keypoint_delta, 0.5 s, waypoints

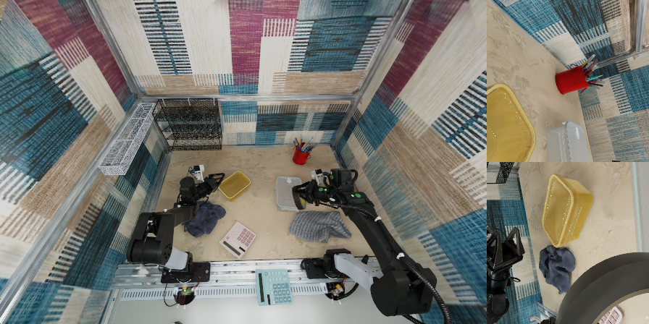R 222 677 385, -73 53 42, 50 84 -18, 20. L -116 719 485, 70 14 70, 37 -91 -18, 49. Camera 901, -1 78 63, 100 1 0

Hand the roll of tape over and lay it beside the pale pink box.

R436491540484452496454423507 L512492499522478460554479453
